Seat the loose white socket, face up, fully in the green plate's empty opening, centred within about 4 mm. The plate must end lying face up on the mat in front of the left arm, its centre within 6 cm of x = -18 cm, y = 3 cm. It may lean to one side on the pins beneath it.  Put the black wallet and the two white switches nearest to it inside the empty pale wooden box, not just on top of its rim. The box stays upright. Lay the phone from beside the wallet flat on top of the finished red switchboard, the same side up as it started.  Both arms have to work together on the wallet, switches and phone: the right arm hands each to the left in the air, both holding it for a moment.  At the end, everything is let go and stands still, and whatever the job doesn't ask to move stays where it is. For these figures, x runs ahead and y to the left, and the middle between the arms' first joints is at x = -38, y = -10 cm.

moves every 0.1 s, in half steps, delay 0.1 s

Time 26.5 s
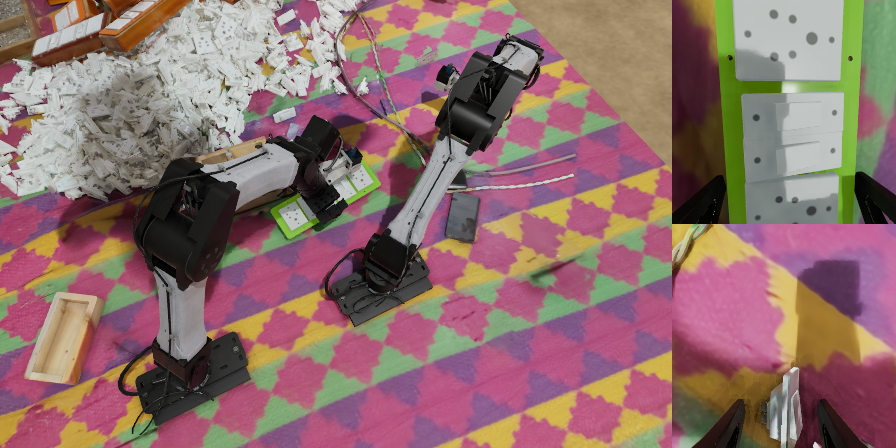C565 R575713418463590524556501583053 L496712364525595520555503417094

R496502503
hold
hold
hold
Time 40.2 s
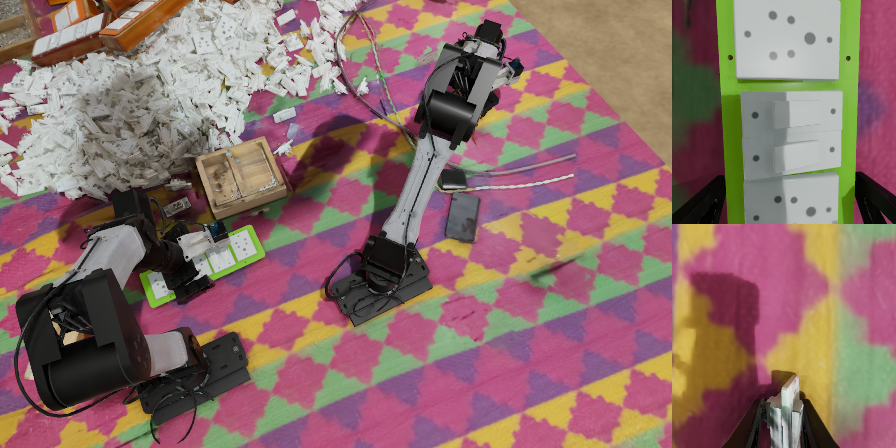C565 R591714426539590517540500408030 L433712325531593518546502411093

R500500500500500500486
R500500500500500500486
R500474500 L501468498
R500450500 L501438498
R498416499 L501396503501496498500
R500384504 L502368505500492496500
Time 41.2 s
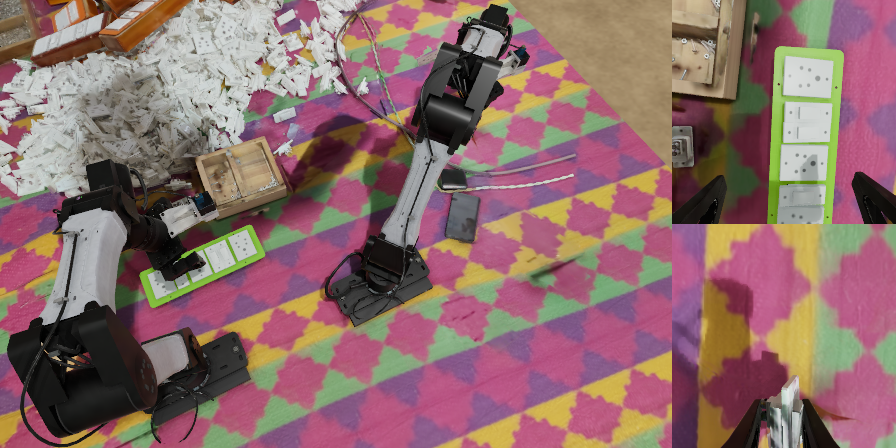C565 R588701422537591518541502409030 L432692328532592522553502415093

R435444487530484507490 L515474501481460475500
R441462488524484506490 L511472510488466480500
R438450498530482507490 L511472514489464478500
R437442504538482506490 L511472514485460477500
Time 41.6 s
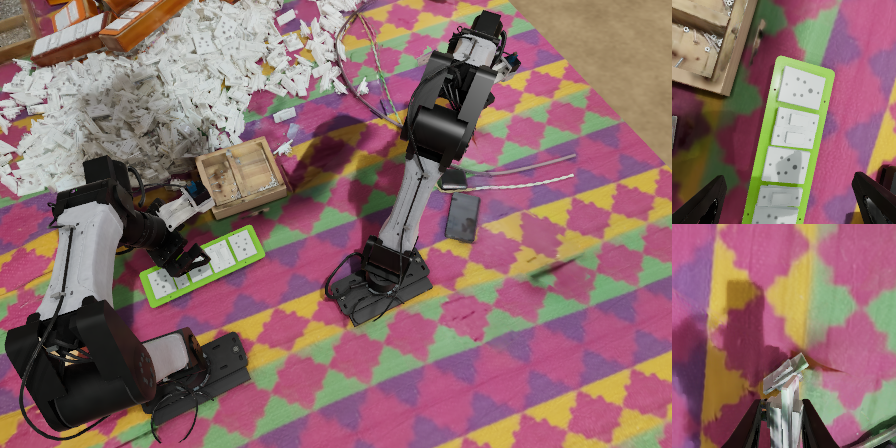C565 R579698415531592524544509411030 L434690328536591520564491424093

R445448501533484506490 L509476513488466480500
R442444500535484507490 L510474516486464479500
R438444502537482507490 L510474516485460477500
R446454500530484507490 L508476515488466480500
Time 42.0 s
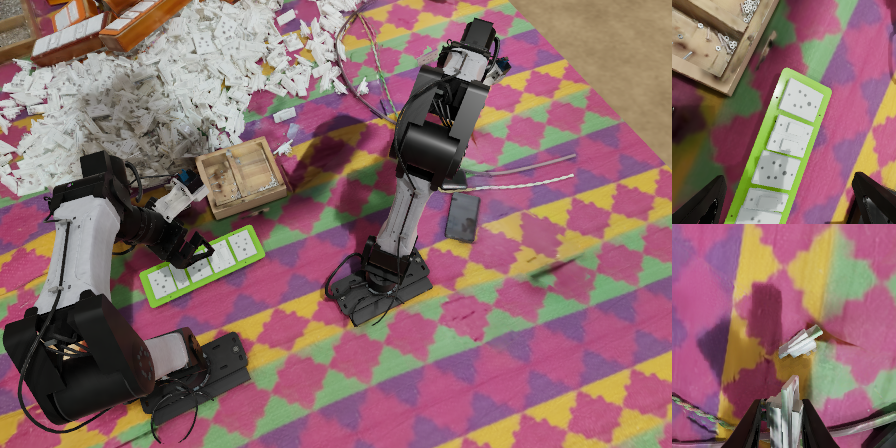C565 R569694411524590538550522416030 L435687329541589520575479438093

R439450500532482507490 L508476515486464479500
R433448499536480509490 L509474518483462476500
R443456498529482508490 L507478517486468479500
R439452496531480509490 L509476518484466478500
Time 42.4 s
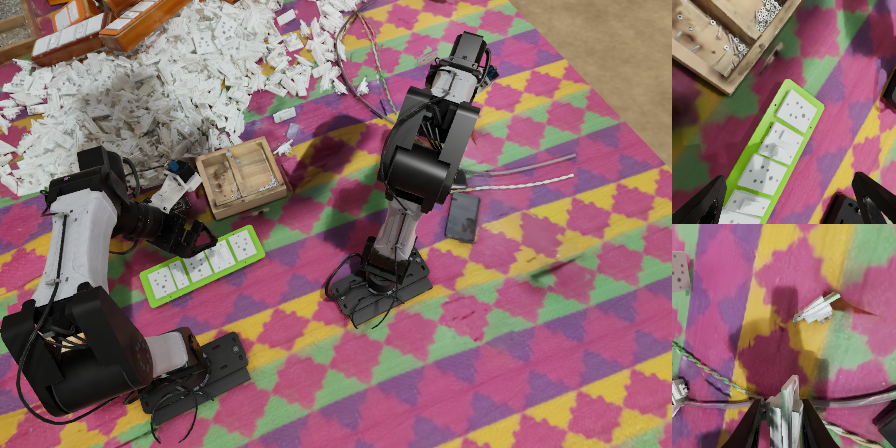C565 R560692407515587547554533422030 L437685331546586521582467453093

R434450498533478510490 L511476517482462477500
R444458496527482509490 L507476517487468482500
R436454494529480510490 L509476518484466478500
R431452494531478514490 L509474518481462477500
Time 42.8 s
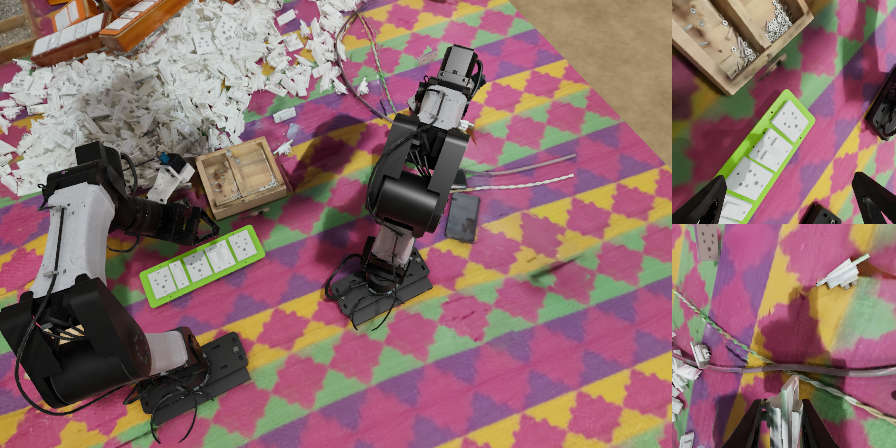C565 R551690403506582556557543430030 L438683333550584522585457468093

R441462492526482511490 L507478517485470481500
R435456491527480514490 L507476517482468477500
R430454491528478515490 L509474518479464476500
R441460492525482513490 L507478517483470480500
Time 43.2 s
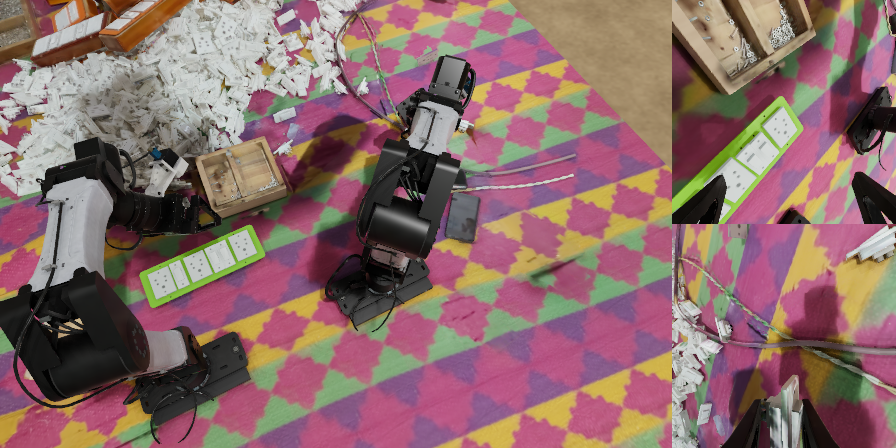C565 R542688399496578563559552439030 L439681335554581522584448485093

R437458488526480515490 L507476517481468479500
R430456487527478518490 L509474518479464476500
R440464490522480514490 L507478517483472480500
R433458486523478516490 L507476517480468478500
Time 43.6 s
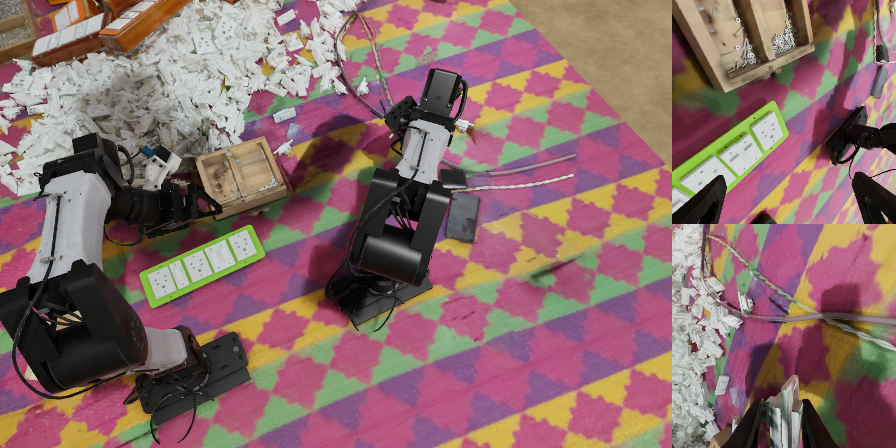C565 R533685395485572568560561449030 L440679337558578523579439503093

R428458483524476519490 L509474518476466477500
R413458472525472522490 L509470522473460473500
R407454471526470524490 L511470523470458471500
R407452471526468524490 L511472522468458470500
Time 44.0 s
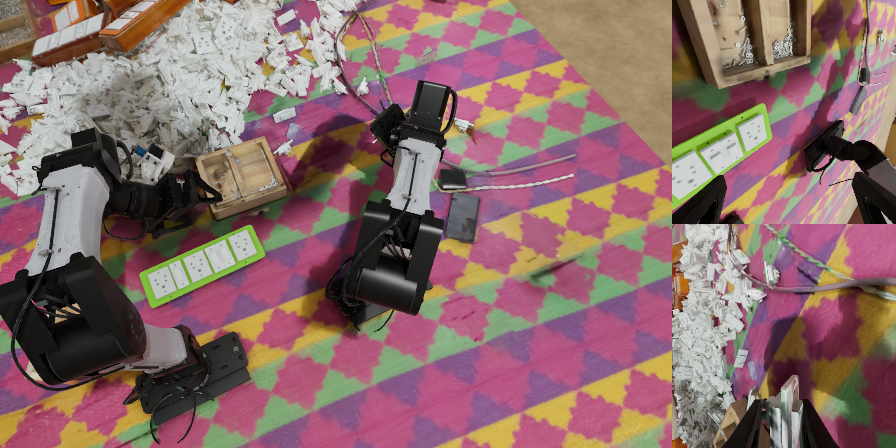C565 R523683390471565570560569460030 L441677339562574525571433523093

R408454469525468526490 L513470522466460469500
R409456467522468527490 L513470522464460468500
R409456467522468527490 L513470522464460466500
R409454467520468526490 L514470521463460467500
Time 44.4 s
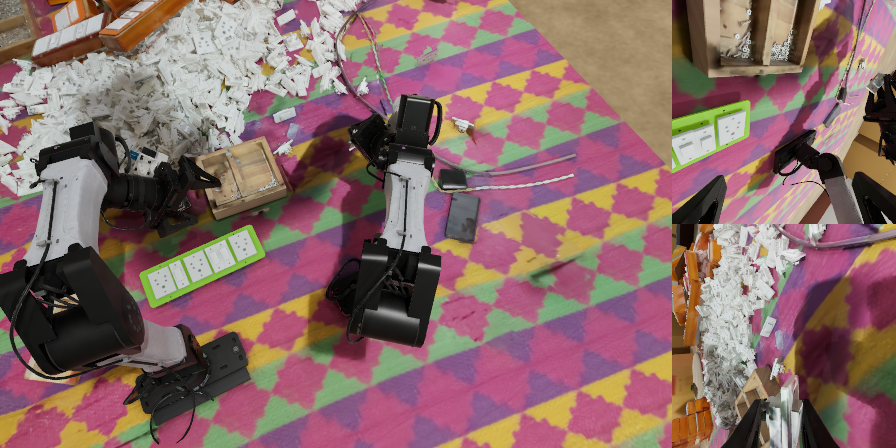C565 R510680384454556569556578474030 L442674342567570526555430546093

R409454467520468526490 L514470521463462467500
R412452466520468526490 L514468521463462467500
R414452465520468526490 L514470521461464467500
R416452466519468525490 L514470521459464466500
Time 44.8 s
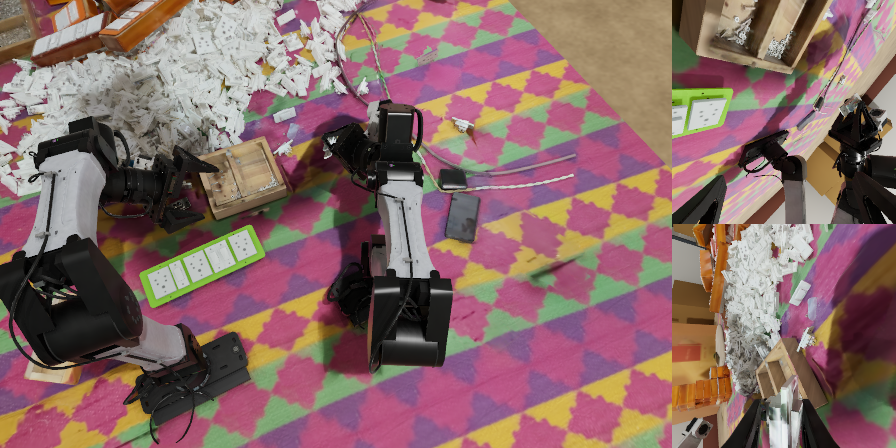C565 R496678377437547562550585487030 L444671345572564527534433566093

R416450466519468525490 L516470522458466467500
R416448466518468527490 L516470522458466467500
R417448464519468528490 L516470522456466467500
R419448465518468527490 L517470520456468467500
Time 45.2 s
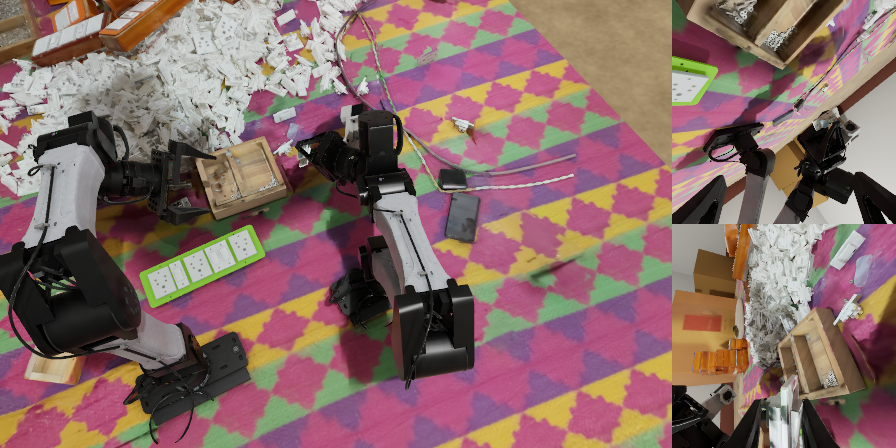C565 R483675370423537552542591498030 L445669348576559528513444582093

R419446465518468527490 L516470522455470466500
R445448481518478523490 L512476515468478475500
R450450483517480520490 L513478514468480475500
R455450484517482520490 L512478511469482477500
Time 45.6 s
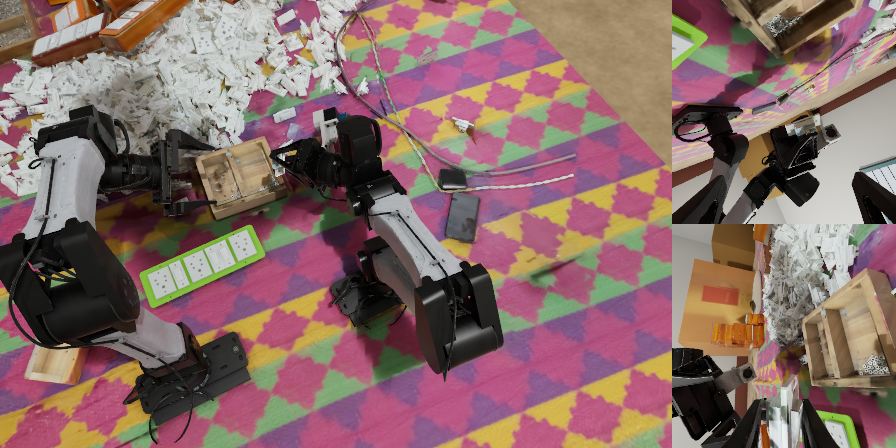C565 R472673365413529540534594506030 L446666351579553529494459591093

R450452479517480520490 L512478513471482478500
R463458485514486516490 L511482510478488482500
R471458490514488516490 L510484507481490484500
R473458491515490514490 L509484509482492486500
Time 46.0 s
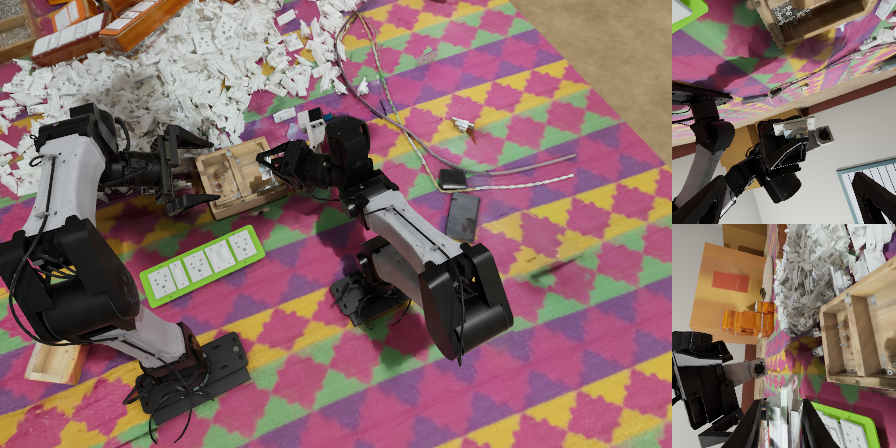C565 R466671362408524532528595510030 L447664352581550529484471594093

R473460491515490514490 L509486509484492487500
R474462489513490514490 L509486509486492488500
R479466492512492513490 L508486506486492488500
R479466492512492513490 L507486508488494489500
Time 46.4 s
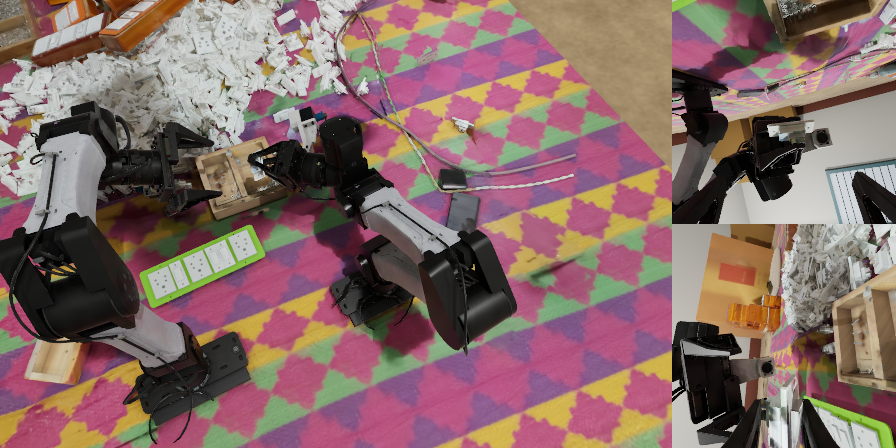C565 R463670360406521528525596512030 L448663353583548529479478595093

R479466492512492513490 L507488508488494489500
R480464490513492514490 L507488508489496490500
R488466494512494511490 L505490507492496494500
R493468496512496511490 L505490507494498495500
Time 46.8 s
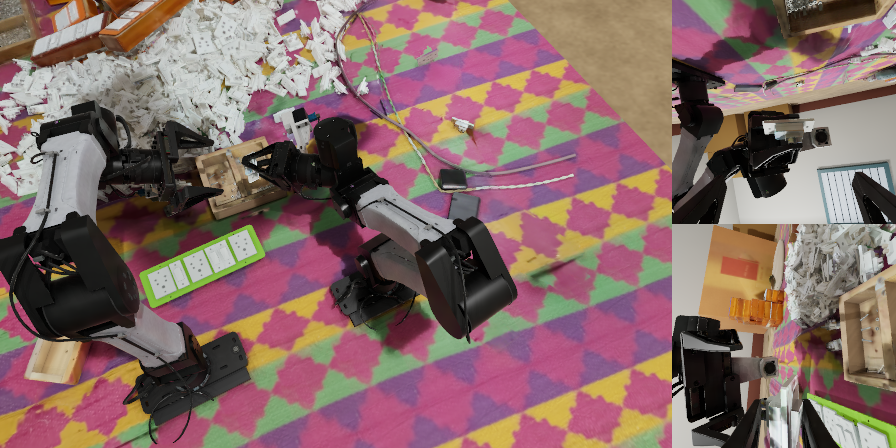C565 R460670359405519525523596513030 L448663353583547529476483596093

R495470497512498508490 L506490505
R495472497512498508490 L504490505
R495474497510498507490 L504490505
R496474498510498507490 L503492504
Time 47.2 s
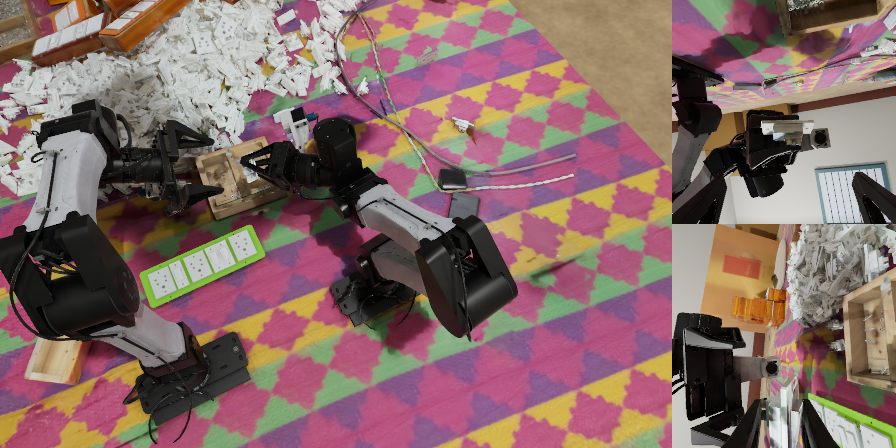C565 R460669359405518524522597514030 L449662354583547529475485596093

R498476499508498506490 L504496502
R498480499506500505490
R498484499504500505490
R498490499
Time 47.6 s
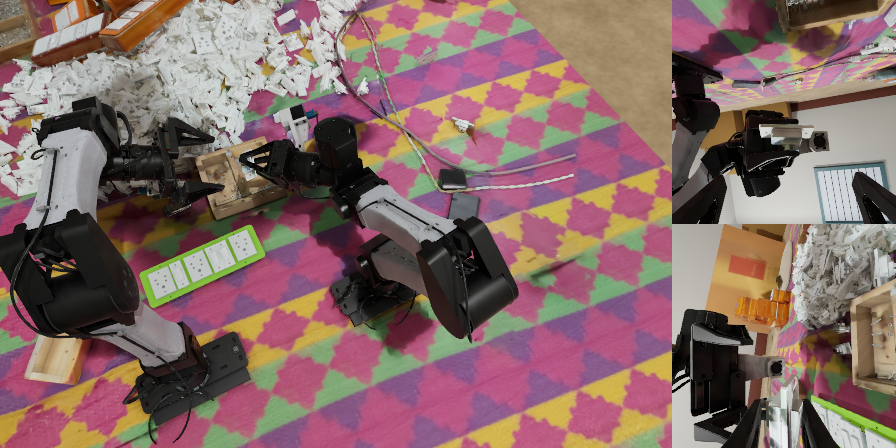C565 R459667359404515524520597517030 L449662354584546529475486596093

R499496502
hold
hold
hold
L520512506508502502486
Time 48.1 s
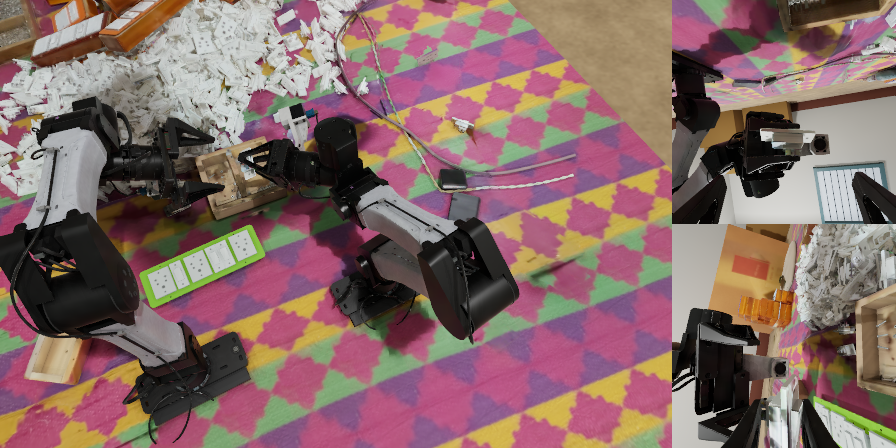C565 R459666359404514524519597518030 L449662354584546529475486596093

L535522511513504505486
L537524512513504505492
L531514514513502505500
L522506518515498505500
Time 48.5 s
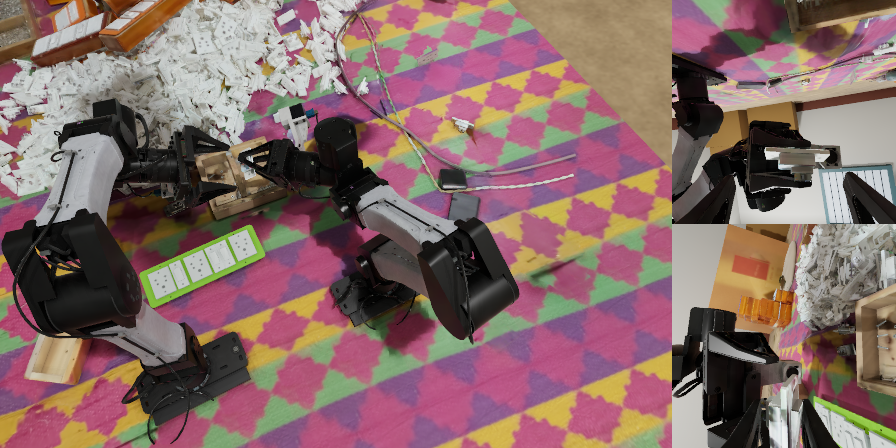C565 R459666359404514524519597518030 L455666355585546526478486597080

L520506514513498505500
L519506512509496505500
L512504511509496505500
L509504509509496505500
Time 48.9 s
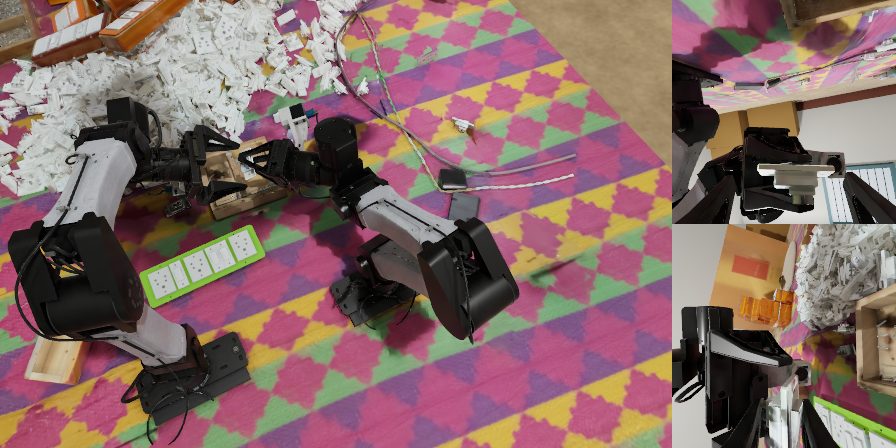C565 R459666359404514524519597518030 L459667357585545526478485596080

L507504508508496506500
L510506507508496506500
L511506505508498506500
L504504505508496506500
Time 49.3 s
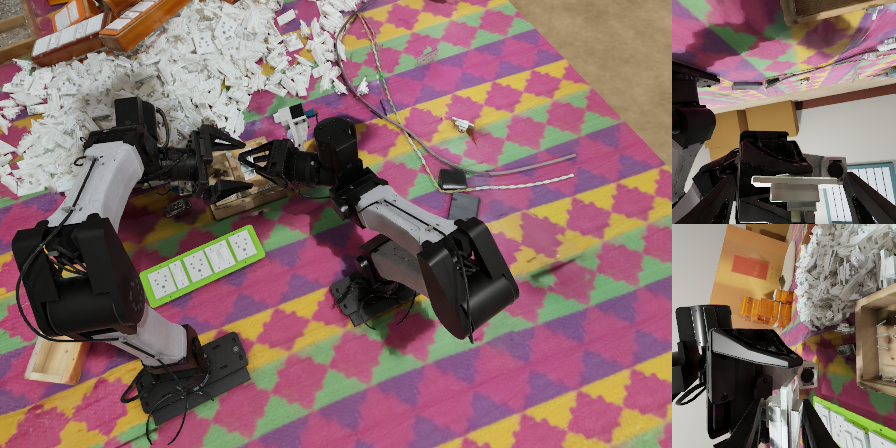C565 R459666359404514524519597518030 L461668358586544526478485596080

L497502505510496507500
L494500504509496509500
L495500502509496509500
L495500502509498509500
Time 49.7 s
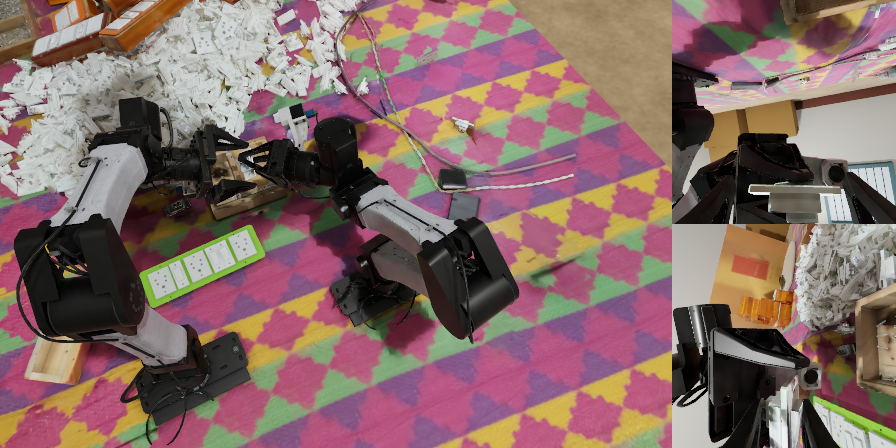C565 R459666359404514524519597518030 L462669358586544527478485596080

L496498500509498509500
L496500500506498505500
L496502500504498505500
L497504501
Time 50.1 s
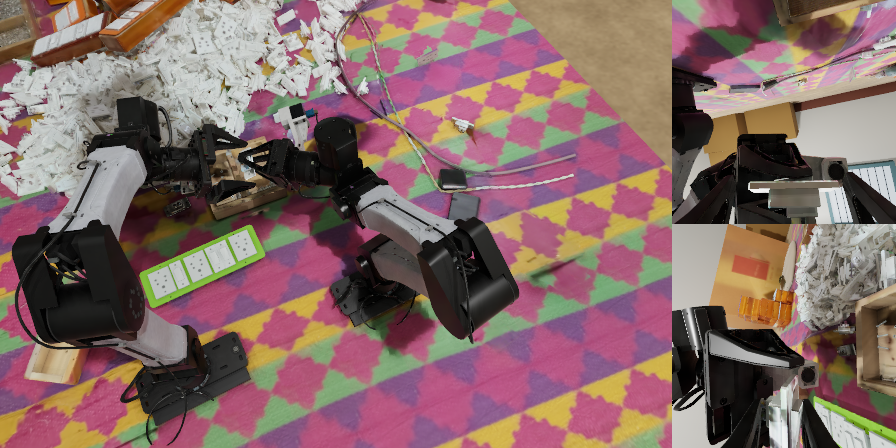C565 R459666359404514524519597518030 L462668358584545529477481596080

hold
hold
hold
hold
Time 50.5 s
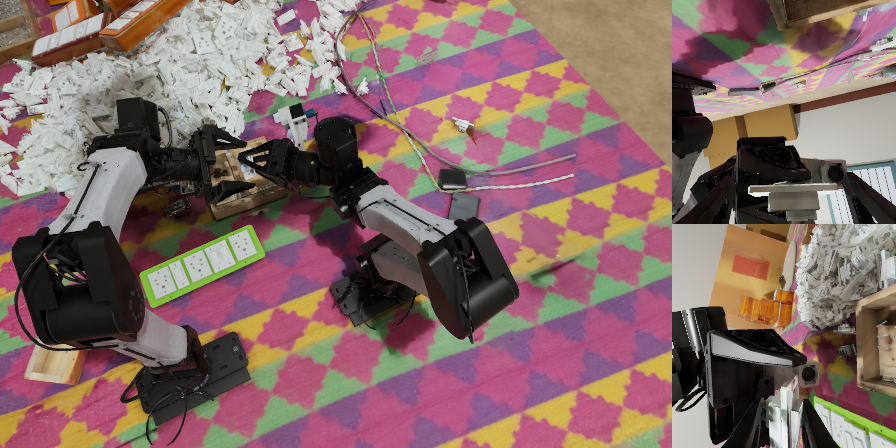C565 R459666359404514524519597518030 L461669358584546530477480595080

L501500498498500499462
L501498498498500499462
L501500498500500500479
L501498498498502499488
